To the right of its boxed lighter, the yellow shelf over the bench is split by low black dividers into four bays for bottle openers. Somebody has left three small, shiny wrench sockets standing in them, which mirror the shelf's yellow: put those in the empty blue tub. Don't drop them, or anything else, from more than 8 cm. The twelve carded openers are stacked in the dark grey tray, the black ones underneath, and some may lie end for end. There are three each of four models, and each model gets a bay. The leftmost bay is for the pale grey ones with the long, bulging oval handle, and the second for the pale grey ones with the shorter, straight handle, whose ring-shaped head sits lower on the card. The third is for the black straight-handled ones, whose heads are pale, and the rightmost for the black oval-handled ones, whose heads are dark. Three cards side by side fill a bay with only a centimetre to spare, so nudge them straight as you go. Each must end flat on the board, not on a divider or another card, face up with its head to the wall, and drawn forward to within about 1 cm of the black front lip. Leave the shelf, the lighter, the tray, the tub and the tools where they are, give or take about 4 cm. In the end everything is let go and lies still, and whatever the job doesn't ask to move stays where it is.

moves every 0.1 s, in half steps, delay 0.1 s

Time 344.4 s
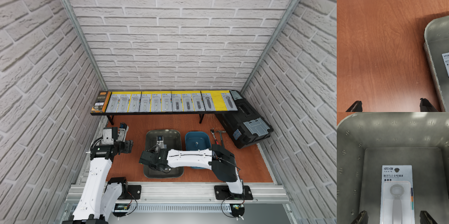C551 R484699338496576564600502504060 L436682343511582556598499482060

R514540501505502490500
R517536501505502490500
R518538500505502490500
R523542498503502489500
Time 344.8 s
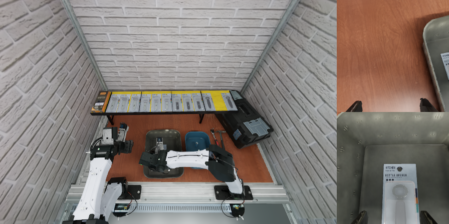C551 R483702338495576565600503504060 L436682343511582556598499482060

R523542498503502489500
R521540500505502488500
R521536500503502489500
R521530500503502489500
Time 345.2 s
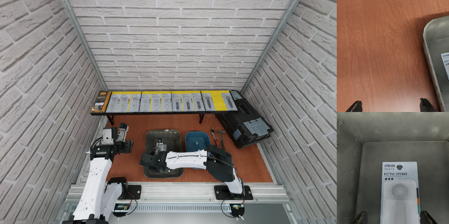C551 R483705338495576565600503504060 L436682343511582556598499482060

R523524498503502489500
R523522498505502488500
R524522497505502488500
R526522499505502488500
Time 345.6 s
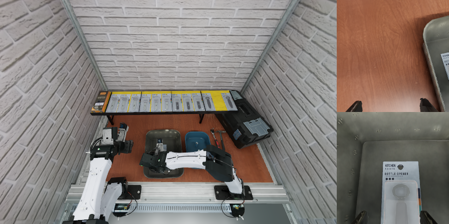C551 R483706338495576565600503504060 L436682343511582556598499482060

R521520497503502489500
R514512498502500493500
R506504497
R504500499
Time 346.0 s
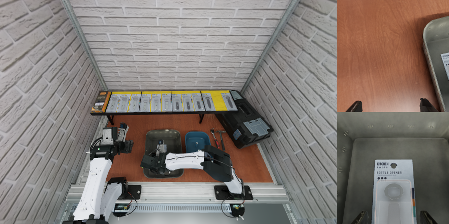C551 R486709338499575566600499503060 L436682343511582556598499482060

hold
hold
R502504496
R500512494
R500518494
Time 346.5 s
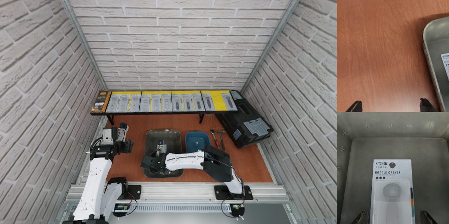C551 R486709338499575566600498504060 L436682343511582556598499482060

R497520497
R494522500
R493524501
R493518501
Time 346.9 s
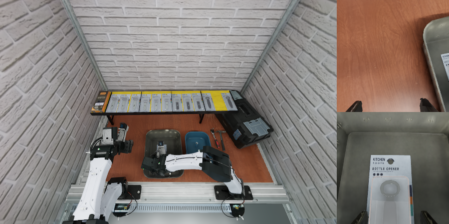C551 R486712337500575566600497504060 L436682343511582556598499482059

R493516501
R491516502
R491516502
R494514503
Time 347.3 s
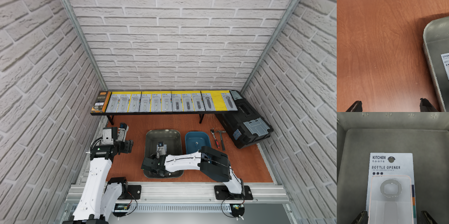C551 R486714337499575566600497504060 L436682343511582556598499482059

R496510501
R496504501
R496504501
R496504501
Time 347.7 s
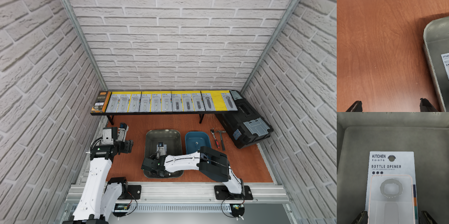C551 R486714337499575566600497504060 L436682343511582556598499482059

R496504501
R496504501
R497504500
R499502501
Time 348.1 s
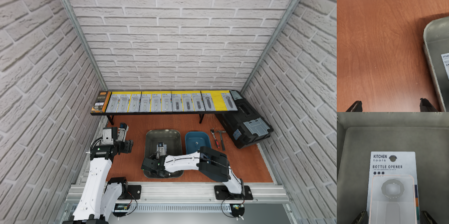C551 R485715337499575566600498504060 L436682343511582556598499482059

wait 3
R500502500
R500504500
R500504500500500500495
R500504500500500500495
R501502499500500500494
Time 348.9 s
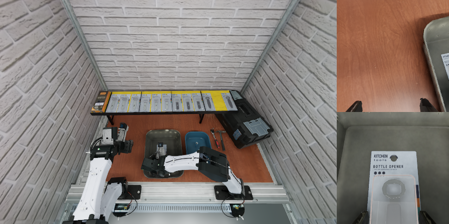C551 R485715337499575566600499504056 L436682343511582556598499482059

R501502499500500500494
R501502499500500500494
R500500500500500500494
R500500500500500500494
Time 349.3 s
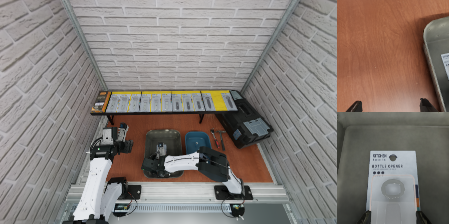C551 R485715337499575566600498504049 L436682343511582556598499482059

R500500500500500500494
R500500500500500500494
R500500500500500500494
R500500500500500500495
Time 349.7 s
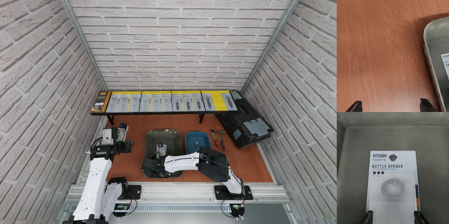C551 R485715337499575566600498504046 L436682343511582556598499482059

R500500500500500500507
R496470501
R491438502
R494390503
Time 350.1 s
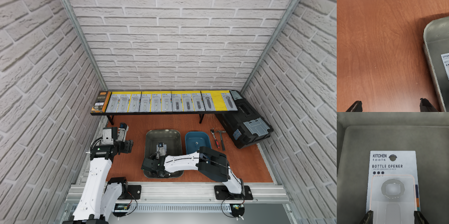C551 R486715337500575566600497504046 L436682343511582556598499482059

R496348501
R524328508
R531362507
R553372514
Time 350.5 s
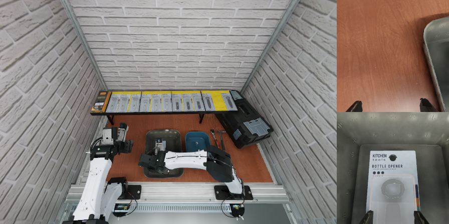C551 R486696337498575566600499504046 L436682343511582556598499482059

R578390527
R603386542
R621380548
R621382545
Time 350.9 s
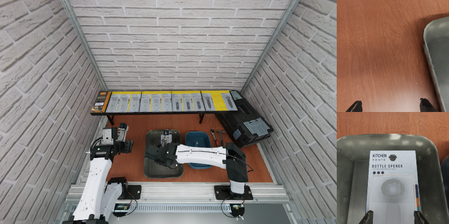C551 R499681343500574567600499501046 L436682343511582556598499482059

R617392537497496500500
R616402536495494497500
R616406533496494496500
R616406533496492496500
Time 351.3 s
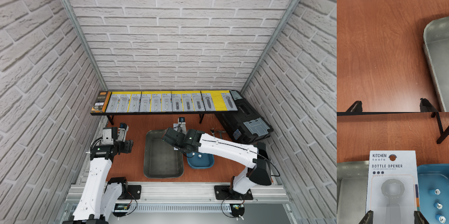C551 R517665351501574567600500499046 L436682343511582556598499482059

R614406532496490498500
R613402533496490498500
R596410535497488503500
R578422532498486504500
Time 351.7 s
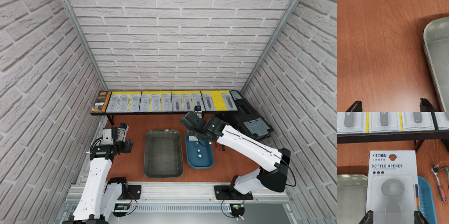C551 R534655358505575566600497496046 L436682343511582556598499482059

R566438532498484504500
R541452519501484504500
R537458529503486506500
R539460540505486509500
